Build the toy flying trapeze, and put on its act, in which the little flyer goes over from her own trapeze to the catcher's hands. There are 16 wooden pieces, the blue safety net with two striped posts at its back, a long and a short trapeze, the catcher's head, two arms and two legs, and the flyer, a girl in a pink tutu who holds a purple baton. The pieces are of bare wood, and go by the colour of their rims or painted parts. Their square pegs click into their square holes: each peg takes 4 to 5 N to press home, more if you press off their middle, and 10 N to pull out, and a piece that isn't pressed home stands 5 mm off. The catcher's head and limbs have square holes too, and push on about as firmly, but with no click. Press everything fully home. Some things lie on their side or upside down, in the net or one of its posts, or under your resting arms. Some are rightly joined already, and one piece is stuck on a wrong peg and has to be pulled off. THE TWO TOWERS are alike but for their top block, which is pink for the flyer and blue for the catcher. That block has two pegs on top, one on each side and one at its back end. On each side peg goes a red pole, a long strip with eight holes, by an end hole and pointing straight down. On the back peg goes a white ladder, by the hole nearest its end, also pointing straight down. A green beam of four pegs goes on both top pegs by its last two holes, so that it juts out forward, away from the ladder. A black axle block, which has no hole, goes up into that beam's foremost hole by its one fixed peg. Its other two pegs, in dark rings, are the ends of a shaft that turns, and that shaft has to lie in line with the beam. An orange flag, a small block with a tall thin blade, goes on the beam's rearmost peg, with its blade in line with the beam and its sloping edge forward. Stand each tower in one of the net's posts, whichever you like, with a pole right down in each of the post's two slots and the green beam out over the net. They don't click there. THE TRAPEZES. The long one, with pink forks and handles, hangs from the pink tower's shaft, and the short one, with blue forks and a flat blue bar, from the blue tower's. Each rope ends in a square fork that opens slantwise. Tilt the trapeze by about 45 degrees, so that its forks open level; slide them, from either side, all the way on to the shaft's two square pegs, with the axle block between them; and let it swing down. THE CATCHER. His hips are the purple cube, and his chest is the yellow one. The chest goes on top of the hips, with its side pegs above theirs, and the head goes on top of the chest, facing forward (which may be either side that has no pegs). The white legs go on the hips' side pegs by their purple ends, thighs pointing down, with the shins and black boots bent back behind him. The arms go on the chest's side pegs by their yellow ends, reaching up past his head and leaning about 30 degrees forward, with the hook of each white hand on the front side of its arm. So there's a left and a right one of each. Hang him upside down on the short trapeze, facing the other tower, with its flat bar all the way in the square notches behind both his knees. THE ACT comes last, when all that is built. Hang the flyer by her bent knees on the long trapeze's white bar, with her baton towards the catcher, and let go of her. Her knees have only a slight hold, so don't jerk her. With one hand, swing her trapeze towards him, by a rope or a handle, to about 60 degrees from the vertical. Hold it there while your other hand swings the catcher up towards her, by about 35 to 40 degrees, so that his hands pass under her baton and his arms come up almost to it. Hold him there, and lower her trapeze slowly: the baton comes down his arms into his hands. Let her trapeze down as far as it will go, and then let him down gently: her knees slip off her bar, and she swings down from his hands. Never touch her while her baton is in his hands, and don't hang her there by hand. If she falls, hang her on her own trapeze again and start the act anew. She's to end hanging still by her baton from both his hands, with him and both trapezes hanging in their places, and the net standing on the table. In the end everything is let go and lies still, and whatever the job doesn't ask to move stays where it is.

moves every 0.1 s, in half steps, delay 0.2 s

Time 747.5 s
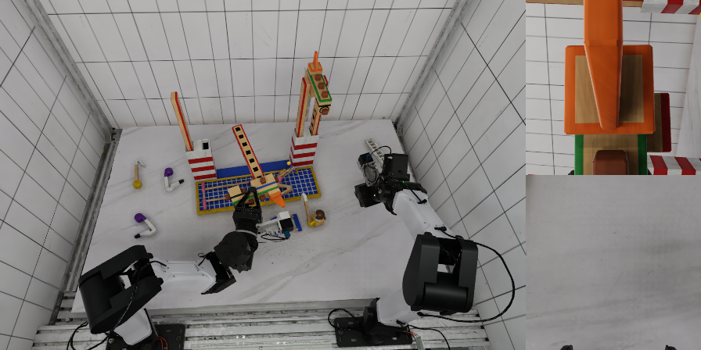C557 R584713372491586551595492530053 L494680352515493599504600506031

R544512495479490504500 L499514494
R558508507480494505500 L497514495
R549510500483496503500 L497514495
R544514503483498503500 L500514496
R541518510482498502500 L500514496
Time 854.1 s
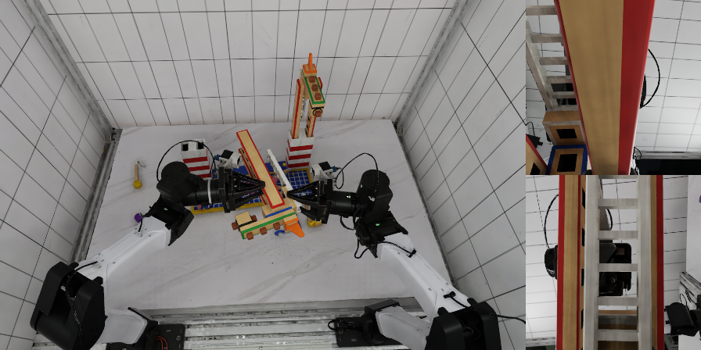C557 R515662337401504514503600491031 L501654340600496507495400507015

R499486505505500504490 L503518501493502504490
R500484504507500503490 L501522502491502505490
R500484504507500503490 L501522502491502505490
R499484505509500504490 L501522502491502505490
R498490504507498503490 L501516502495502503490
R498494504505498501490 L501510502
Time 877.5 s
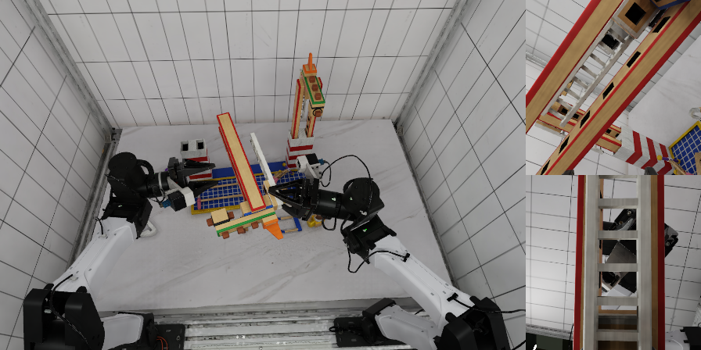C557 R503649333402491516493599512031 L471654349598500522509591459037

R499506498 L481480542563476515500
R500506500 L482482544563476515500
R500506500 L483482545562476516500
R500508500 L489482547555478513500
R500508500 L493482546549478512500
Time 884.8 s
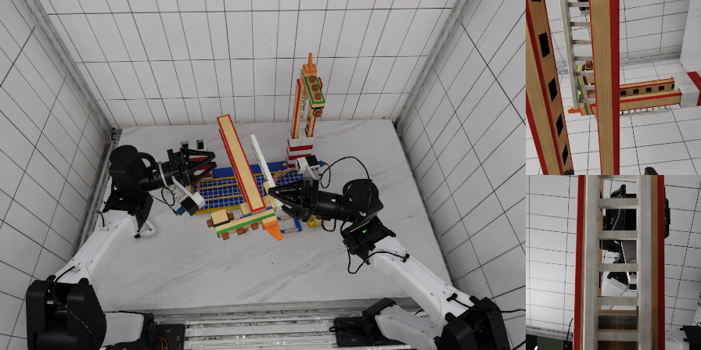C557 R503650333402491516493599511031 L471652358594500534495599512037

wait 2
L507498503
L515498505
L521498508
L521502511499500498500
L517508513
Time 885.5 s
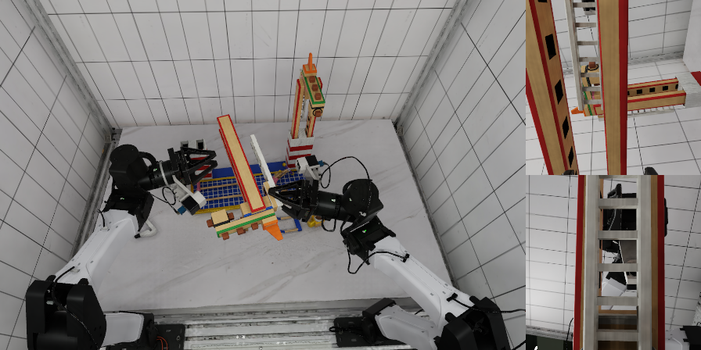C557 R503650333402491516493599511031 L473650358594499534496599514037

L516508514
L511504510
L512502509497498499500
L513502511
L511504510
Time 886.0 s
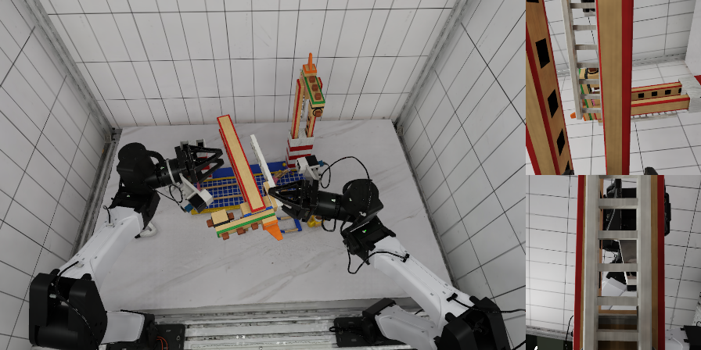C557 R503650333402491516493599511031 L476651359594499534496599513037

L505506509
L501508506
L500508504
L502508503
L502508503
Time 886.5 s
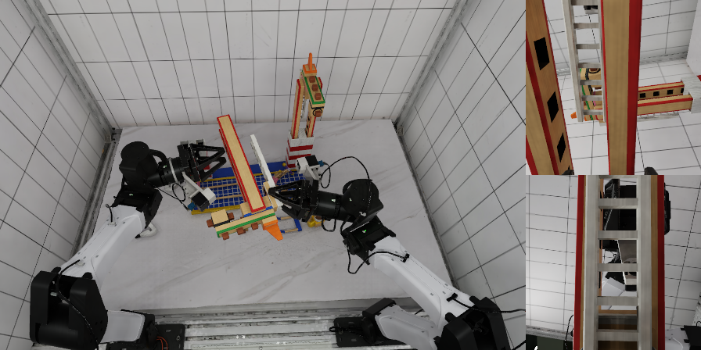C557 R503650333402491516493599511031 L477651360594499535497599513037

L502508503
L502508503
L502508503
L501506502
L501504502
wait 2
L504502502
L508502502
L512502504
L515500505
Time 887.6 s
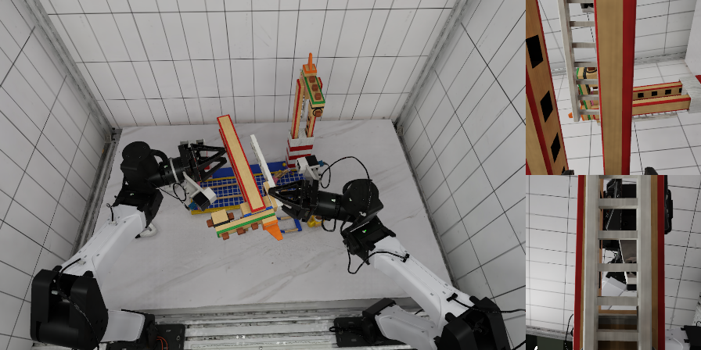C557 R503650333402491516493599511031 L478651361594499534496599512037

L516498507
L517498508
L511498507
L510498508
L510498508
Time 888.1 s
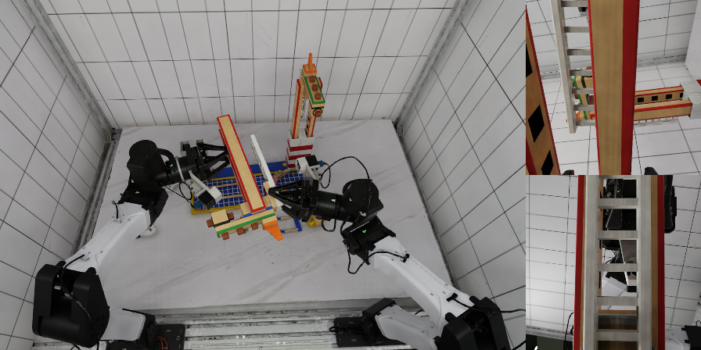C557 R503650333402491516493599511031 L481651361594499534496599512037

L509498506
L509500504
L508500505
L507500503
L502500503
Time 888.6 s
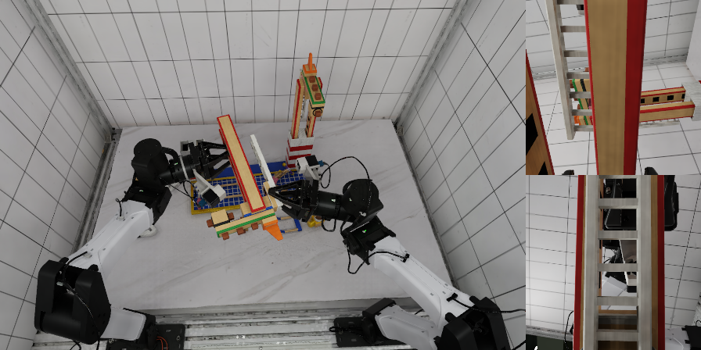C557 R503650333402491516493599511031 L483651362594499534496599512037

L501500502
hold
hold
L501500502500500500462
L500500500500500500462
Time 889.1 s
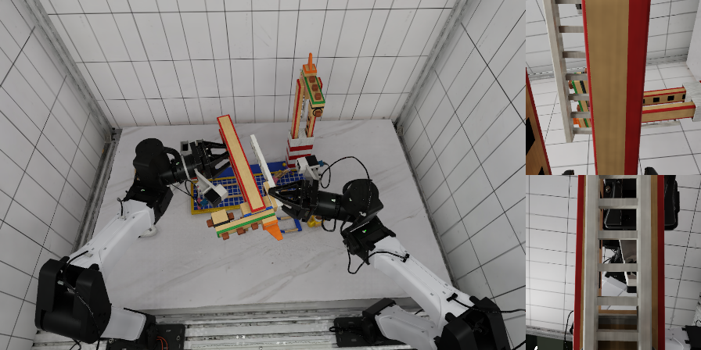C557 R503650333402491516493599511031 L483651363594499535496599512037

L500500500502500499485
L500498500502500499485
L500498500502500499485
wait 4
R500502500500500500523
R500502500500500500523
R500502500500500500521
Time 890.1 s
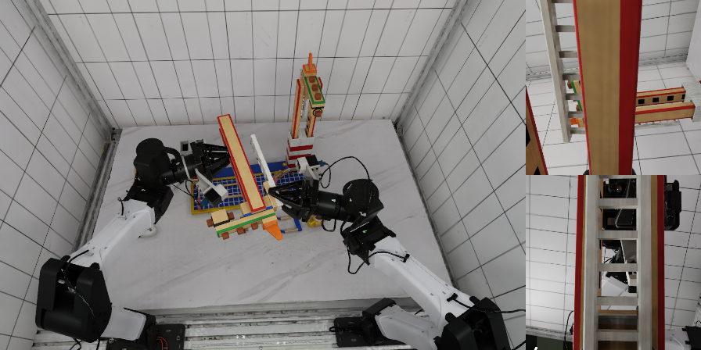C557 R503649333402491516493599512042 L484652363594499535496599512015

R498508501 L499496498
R498512504493500497500 L498496497
R498514504493500497500 L498498497
R511514503493500497500 L498498497
R526516500493500497500 L498498497
R552520494492498495500 L498498497
R574526490492498495500
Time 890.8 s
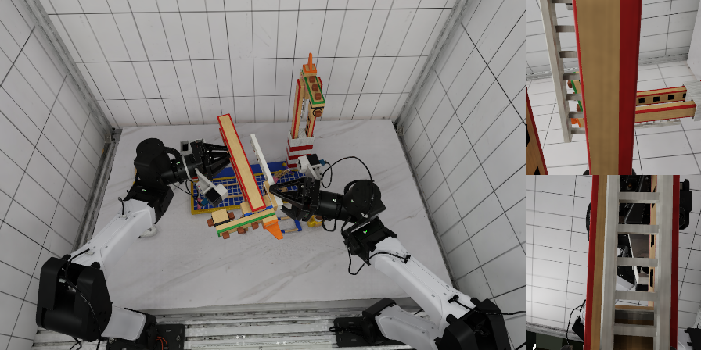C557 R506648332402489516491598515053 L484652363594499535497599512015

R573528486491496496500
R568540473491494494500
R562550464493494493500
R566558458495496491500
R544546468494494494500
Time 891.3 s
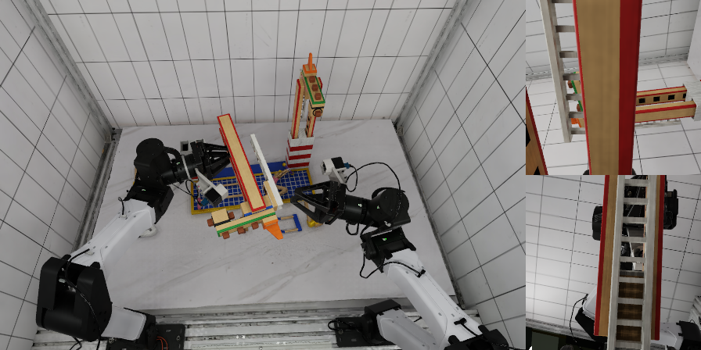C557 R520650330402490520493598517053 L484652363594499535497599512015

R520562487494490490500
R503580505494486487500 L501496497
R502596515493488485500 L499496498
R484596528491488485500 L498494501497498499490
R466586537492488486500 L498494504495496496490
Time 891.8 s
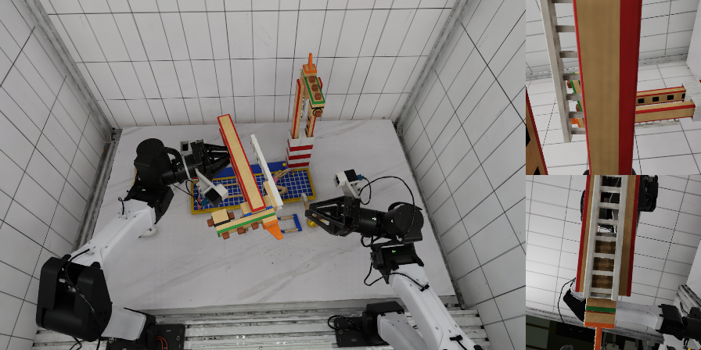C557 R525662327401495515498598518053 L484652363594499535497599512015

R453576543492486486500 L499492505492496495490
R463552535494490490500 L498492504493496497490
R462542542496496490500 L497488511489490493490
R454540544498496489500 L496486516485486491490
R442550554497494488500 L495482522480482486490
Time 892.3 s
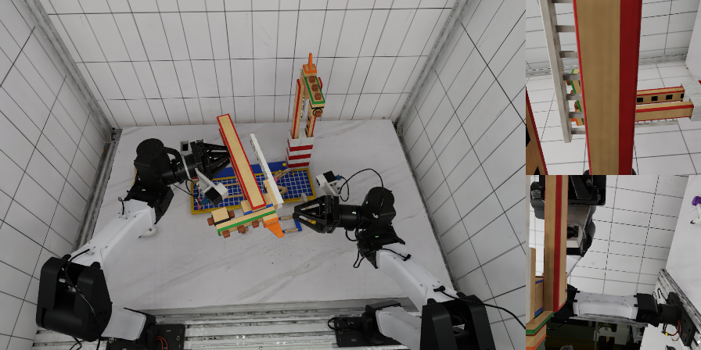C557 R517673334400502507503599516053 L483652364593499537498600507015

R459544544494498490500 L496482516484486489490
R460544546496500490500 L495480519483484487490
R456542550500500488500 L495476522482482485490
R440546563502498487500 L494474525480480482490
R456542548498500489500 L495474519486484485490
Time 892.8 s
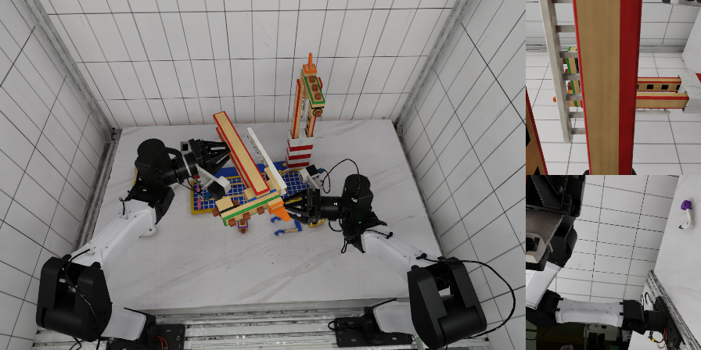C557 R508678341400506503507598518053 L482652368589499545503600496015

R459542548499502491500 L492472521485484483490
R457540552502502492500 L490470522484482482490
R444542565506500491500 L491468527483480480490
R458536549505502492500 L494468520490484483490
R460534553507504496500 L492466521490484483490
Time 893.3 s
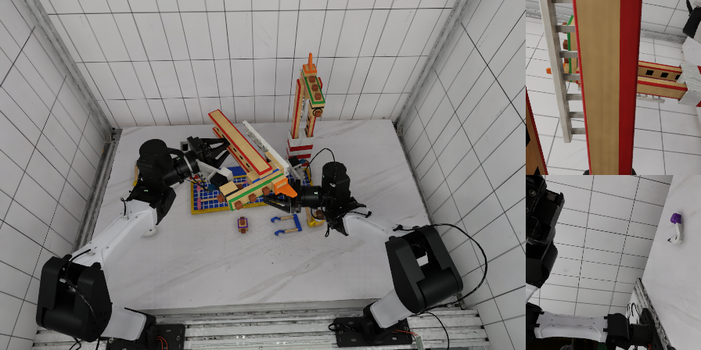C557 R497683352401510503511597524053 L481652372583499556513597482015

R458532558510504496500 L490464525489482481490
R447532575515504498500 L489462528486480478490
R461530555510504496500 L490462522491484482490
R464524557512504500500 L491462524490484480490
R461522563514506501500 L488462526490482480490
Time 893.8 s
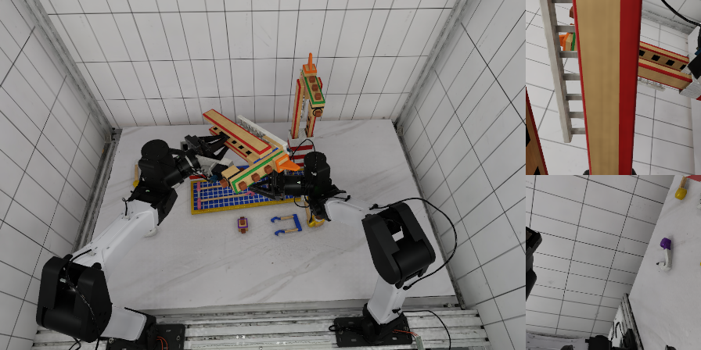C557 R488686363401510506511594532053 L479651376577499564524593473015

R451522581520506502500 L488460531488480477490
R464528560512506500500 L490464525493484481490
R469524561514506501500 L488464526492482479490
R469520568516508504500 L487468529491480477490
R462516584523510507500 L485466533488478477490
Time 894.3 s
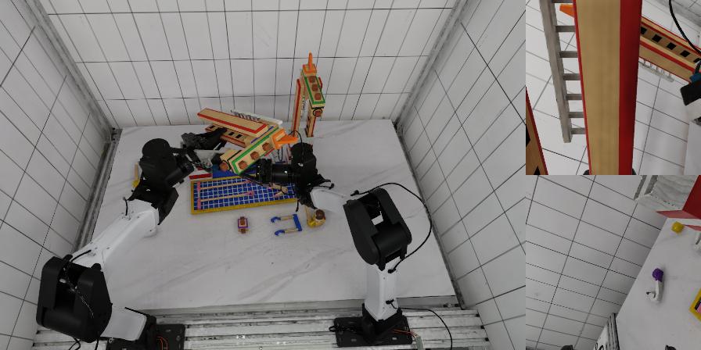C557 R482687373401507509510590542053 L477650379570498571535588468015

R464518587523510507500 L482464539487474471490
R471518586523512507500 L476464545484470465490
R479518569516510504500 L471470548482466462490
R486520553511508503500 L466472549480464460490
R494526532 L464470548482464459490
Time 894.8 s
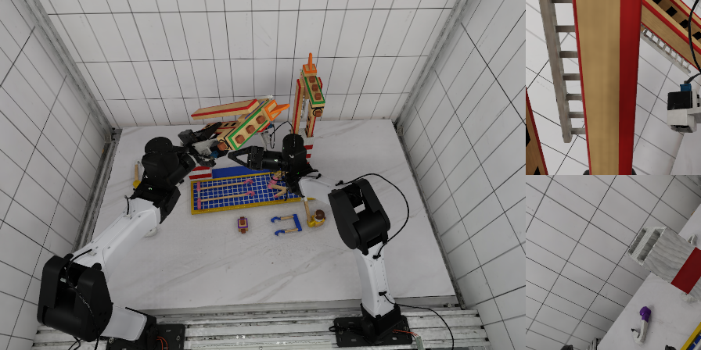C557 R475684389401497515506581558053 L473650385556499583555575463015

R497532523 L463468546486464457490
R500536516493502497500 L461466543487462456490
R500538516492502495500 L461466540489462455490
R499538514492502495500 L460466538492462456490
R499538514492502495500 L460464538496462455490
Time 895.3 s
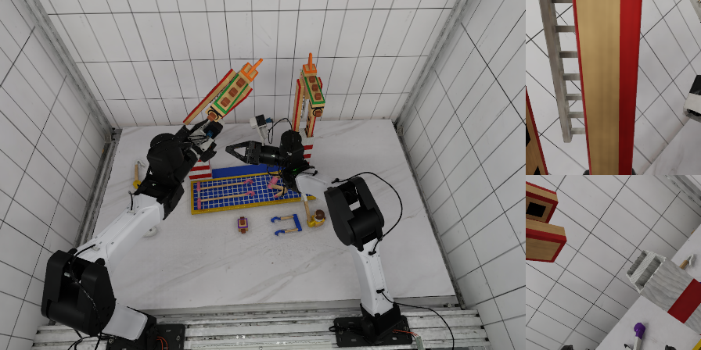C557 R474683391401495516506579561053 L466651391536503593578554468015

R501540513492502495500 L458466535498460454490
R501540513492502495500 L457466533501460455490
R499540514492502495500 L458466531502460454490
R499540514492502495500 L457466529505460455490
R499540514492502495500 L456472527508460455490
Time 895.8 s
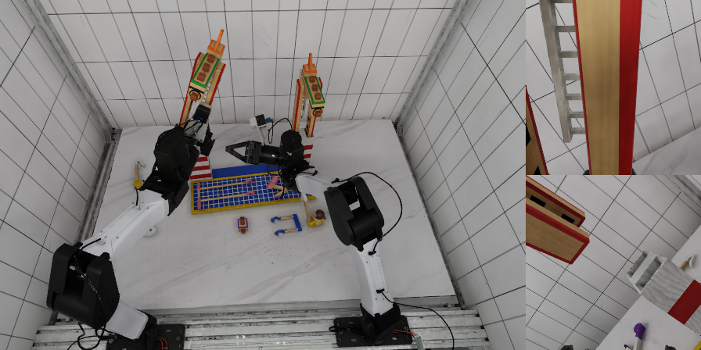C557 R474683391401495516506579561053 L459652397513505599595529486015

R501540513492502495500 L456478524509460457490
R499540514492502495500 L462498523511462460490
R501536513492502495500 L469506522514466466490
R502528511493502497500 L477502516517474473490
R502524511493502497500 L487502510517484482490
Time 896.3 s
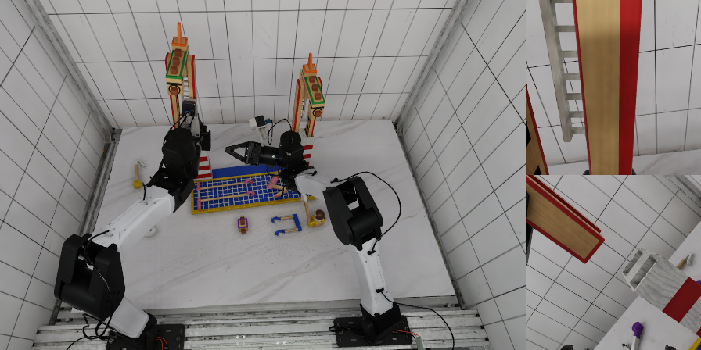C557 R474685391401496516506580560053 L452658400491507599599507508015

R502524511493502497500 L491504505515490491490
R502524511493502497500 L499504505516494495490
R502524511493502497500 L501502506513496499490
R502524511493502497500 L504500507512498500490
R502522508493502497500 L503492505513498502490
